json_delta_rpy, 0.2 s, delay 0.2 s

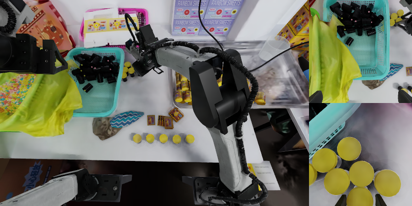R 490 90 44, 37 43 -82, 75 -66 -1, 37. L 281 278 304, 47 0 -88, 0 -100 0, 94. Camera 57 0 554, 44 2 -90, 2 -100 -2

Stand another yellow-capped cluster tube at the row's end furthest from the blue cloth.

{"right": {"position": {"x": -0.5, "y": -0.6, "z": 0.0}, "rotation": {"roll": 0.0, "pitch": 0.1, "yaw": 0.1}}}
